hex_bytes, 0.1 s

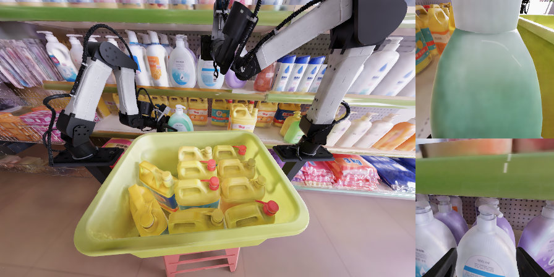R 24 -10 581, -12 -14 98, 99 -2 12, 66. L -163 345 539, 97 22 0, 0 -2 -100, 62. Camera 495, 1 61 79, 100 -2 0

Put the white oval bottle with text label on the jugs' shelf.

7FE81186F7F580F8044B57D178576888E7F97DAC7D
